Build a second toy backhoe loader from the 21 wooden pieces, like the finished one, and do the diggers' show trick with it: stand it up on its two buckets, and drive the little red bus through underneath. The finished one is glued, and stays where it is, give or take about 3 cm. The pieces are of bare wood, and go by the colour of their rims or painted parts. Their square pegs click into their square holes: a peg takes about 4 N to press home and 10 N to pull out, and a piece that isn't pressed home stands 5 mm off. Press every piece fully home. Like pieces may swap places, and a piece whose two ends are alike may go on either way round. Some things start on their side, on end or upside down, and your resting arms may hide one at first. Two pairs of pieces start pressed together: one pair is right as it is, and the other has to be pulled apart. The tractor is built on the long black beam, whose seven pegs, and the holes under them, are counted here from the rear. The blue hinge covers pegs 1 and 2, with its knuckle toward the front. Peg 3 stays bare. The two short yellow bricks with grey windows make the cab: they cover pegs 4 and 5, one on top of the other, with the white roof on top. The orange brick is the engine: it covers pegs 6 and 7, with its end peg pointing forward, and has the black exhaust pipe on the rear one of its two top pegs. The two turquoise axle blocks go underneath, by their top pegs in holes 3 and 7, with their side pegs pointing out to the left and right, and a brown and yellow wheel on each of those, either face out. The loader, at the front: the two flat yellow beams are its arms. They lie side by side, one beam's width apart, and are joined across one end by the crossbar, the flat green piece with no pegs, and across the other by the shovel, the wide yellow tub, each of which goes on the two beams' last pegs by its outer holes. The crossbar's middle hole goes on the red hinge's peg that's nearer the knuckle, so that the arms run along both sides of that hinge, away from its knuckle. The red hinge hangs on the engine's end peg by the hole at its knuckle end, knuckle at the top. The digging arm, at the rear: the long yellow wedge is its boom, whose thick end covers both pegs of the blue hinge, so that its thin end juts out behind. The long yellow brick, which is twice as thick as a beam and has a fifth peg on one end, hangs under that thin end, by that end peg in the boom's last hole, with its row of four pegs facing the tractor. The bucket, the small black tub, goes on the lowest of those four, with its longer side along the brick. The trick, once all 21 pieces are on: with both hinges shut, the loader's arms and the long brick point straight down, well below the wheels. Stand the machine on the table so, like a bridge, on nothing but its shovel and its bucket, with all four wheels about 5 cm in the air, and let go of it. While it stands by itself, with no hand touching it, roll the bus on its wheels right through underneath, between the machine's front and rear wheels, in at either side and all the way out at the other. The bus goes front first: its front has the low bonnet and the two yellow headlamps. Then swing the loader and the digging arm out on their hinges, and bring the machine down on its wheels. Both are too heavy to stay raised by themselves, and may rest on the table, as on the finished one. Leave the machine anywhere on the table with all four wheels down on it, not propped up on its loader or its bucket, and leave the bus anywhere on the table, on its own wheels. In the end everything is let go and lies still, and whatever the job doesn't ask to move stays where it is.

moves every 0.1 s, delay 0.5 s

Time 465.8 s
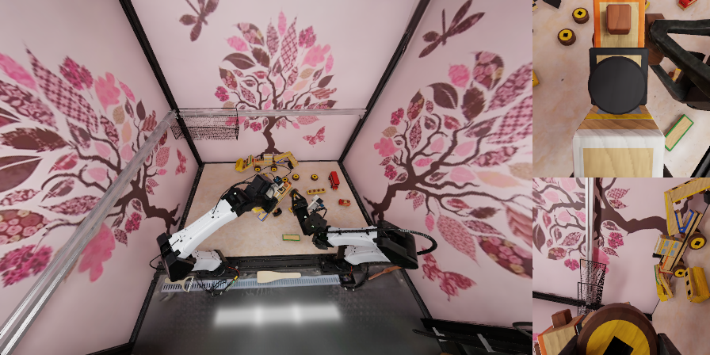C551 R538658356472493596516598512051 L508654340553572544566498425031

R493500501501499500490 L512500485497509497490
R487500502 L521499473494516495490
R483500502501496500490 L529498459491524492490
R480498500501493499490 L536496445488532489490
R479498497502491498490 L541494437487537487490
R477498497502489498490 L544492428485542486490
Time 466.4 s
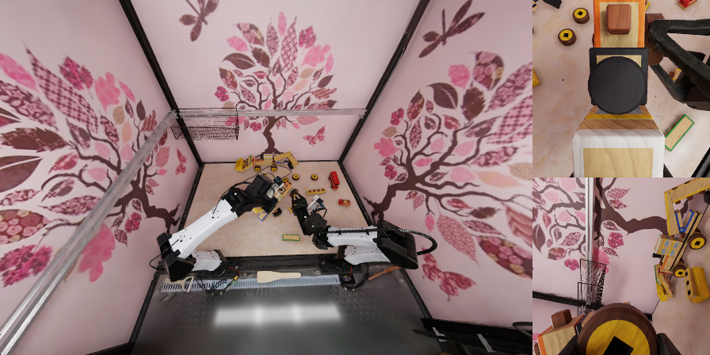C551 R538658356472493596516598512051 L508654340553572544566498425031

R477497497502489498490 L544492428485542486490
R477497496501489497490 L543492429485542486490
R483498497501492498490 L532494449489531489490
R489498498501495498490 L520496468493520493490
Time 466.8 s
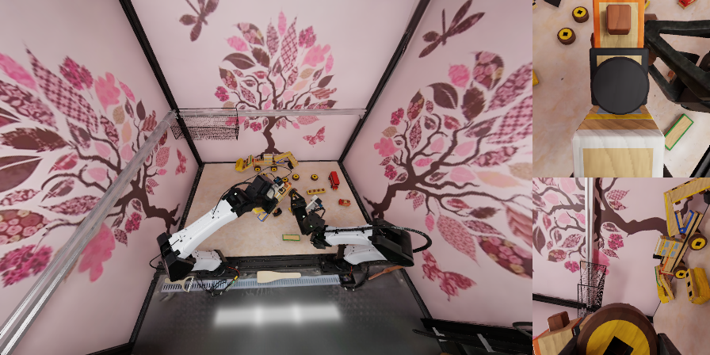C551 R537659357473492596515598512051 L508654340553572544566498425031

R495499500500498499490 L509498486497510496490
R501499501500501499490 L499500503501500500490
L500500502
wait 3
R501500501500501499514
R501499501500501499512
